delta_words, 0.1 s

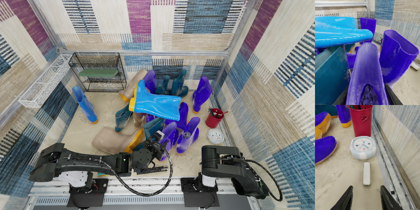R 404 780 253, 11 46 88, 99 1 -13, 44. L 30 619 295, 60 19 78, 79 1 -61, 47. Camera 868, 0 77 64, 100 -1 0

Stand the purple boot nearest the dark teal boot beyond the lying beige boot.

R right 0 tipaway 0 open 1 L left 2 up 14 near 4 tipaway 0 close 44
